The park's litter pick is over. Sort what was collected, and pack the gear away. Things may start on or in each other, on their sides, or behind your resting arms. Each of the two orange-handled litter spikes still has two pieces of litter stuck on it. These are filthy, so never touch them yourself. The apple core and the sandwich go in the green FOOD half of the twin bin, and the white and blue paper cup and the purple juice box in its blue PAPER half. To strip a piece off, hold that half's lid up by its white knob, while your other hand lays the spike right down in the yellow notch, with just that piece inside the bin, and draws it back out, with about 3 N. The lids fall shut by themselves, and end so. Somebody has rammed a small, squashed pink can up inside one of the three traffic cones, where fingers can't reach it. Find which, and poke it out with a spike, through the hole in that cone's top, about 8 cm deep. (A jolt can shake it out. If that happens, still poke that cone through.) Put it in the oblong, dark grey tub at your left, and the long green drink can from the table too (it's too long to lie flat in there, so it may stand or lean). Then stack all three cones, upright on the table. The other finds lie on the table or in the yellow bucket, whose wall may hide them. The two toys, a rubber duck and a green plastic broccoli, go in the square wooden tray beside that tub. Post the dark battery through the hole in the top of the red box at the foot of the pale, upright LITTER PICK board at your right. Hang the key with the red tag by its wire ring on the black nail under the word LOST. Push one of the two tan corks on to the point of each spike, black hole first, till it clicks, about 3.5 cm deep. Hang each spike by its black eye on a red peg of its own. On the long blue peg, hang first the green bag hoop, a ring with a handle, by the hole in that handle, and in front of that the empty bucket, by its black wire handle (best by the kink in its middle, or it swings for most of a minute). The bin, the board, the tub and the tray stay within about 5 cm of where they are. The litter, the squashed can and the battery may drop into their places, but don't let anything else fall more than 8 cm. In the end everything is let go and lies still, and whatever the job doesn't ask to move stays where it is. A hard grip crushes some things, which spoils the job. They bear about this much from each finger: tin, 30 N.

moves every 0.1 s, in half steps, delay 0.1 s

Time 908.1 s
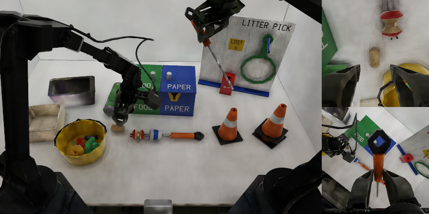C544 R531583406475591534579498562020 L465655394474597501508502600051

R449456536532534504490
R447460538534532509490
R445460538534532512490
R447462535532528513490
R452462531530522513490
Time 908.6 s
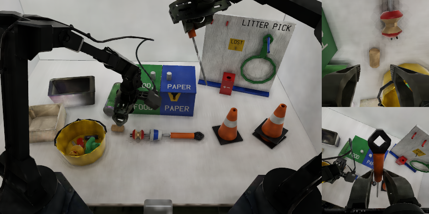C544 R520578411486581557594493533020 L465655394474597501508502600051

R459466527527516513490
R473470521520508509490
R476474515517506509490
R479478515514506509490
R474478514514506509490
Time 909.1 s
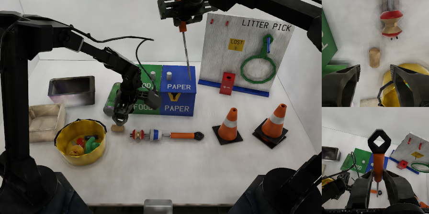C544 R516576414488573567598496522020 L465655394474597501508502600051

R477482511513504507490
R477478511513504507490
R479480513513504507490
R479482513513504507490
R480480511513502507490
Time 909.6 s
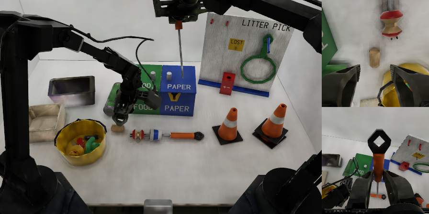C544 R513575416489569571599499516020 L465655394474597501508502600051

R484484507508500503490
R487484504506498503490
R487486504506498503490
R490484504506498503490
R490484504506498503490
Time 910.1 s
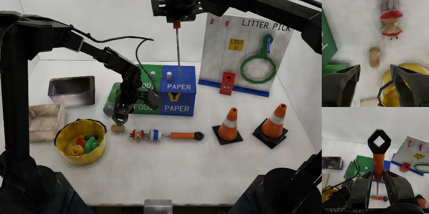C544 R512575416489568573599500515020 L465655394474597501508502600051

R491486503
R493488504
R497490503
R497490503
R499496501
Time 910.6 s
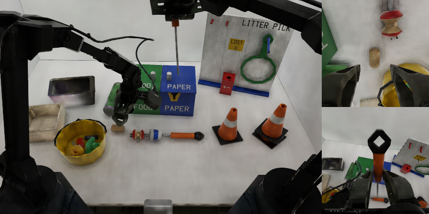C544 R511573417488566574599500516020 L465655394474597501508502600051

hold
hold
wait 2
L493522501500494500500
L487542501500488500500
L487548501500486500500
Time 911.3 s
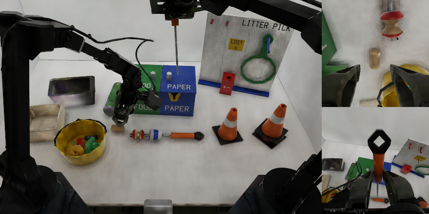C544 R511573417488566574599500516020 L465657394474597500507502600051

L484532501499490501500
L483528500499492501500
L482526501500492503500
L484526501500492500500
L487522501500494500500
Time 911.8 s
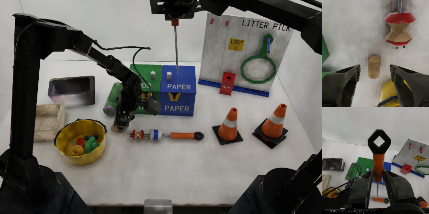C544 R511573417488566574599500516020 L464664394474596499501502600051

L486518500
L484516498
L484516498
L484516498
L484516496
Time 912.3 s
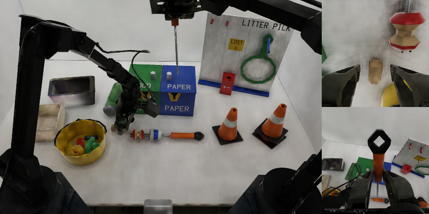C544 R511573417488566574599500516020 L463668395474597499500501600051

L484512496
L484508496
L487504496
L487502496
L489502494499496501460
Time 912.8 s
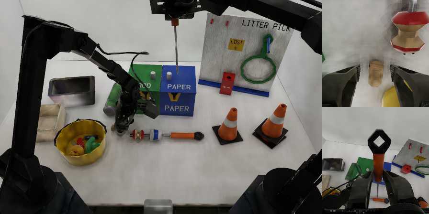C544 R511573417488566574599500516020 L463669395474597499500501600051

L487502496499496501460
L489502494499496501462
L493502496499498501477
L493502496499498501477
L493502496499498501477
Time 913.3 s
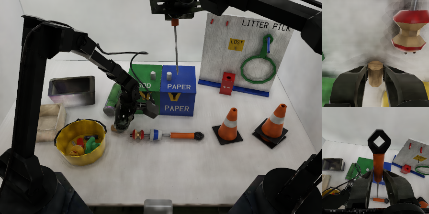C544 R511573417488566574599500516020 L462669395474597499499501600023

L494502497
L494502497
L493502496
L493502496
L494502497
L493502496
L494502497
L494500497
L494502497
L500462497499502501490
L509422497500504503490
L524416502503518509490
L538430507507532513490
L555446510508542517490
L564450510510546518490
